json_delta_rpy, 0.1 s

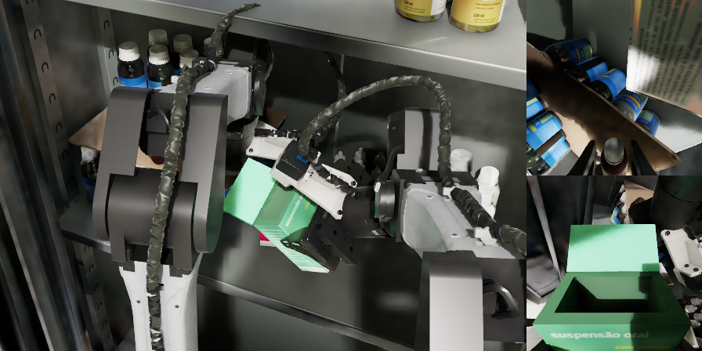R 300 104 173, 25 80 -54, 94 -6 34, 76. L 420 267 133, 47 32 -82, -80 -25 -55, 33. Camera -271 -94 709, 72 32 -62, 40 -92 0

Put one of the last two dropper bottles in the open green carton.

{"right": {"grip": 0.74}, "left": {"position": {"x": 0.0, "y": -0.2, "z": 0.4}, "grip": 0.34}}
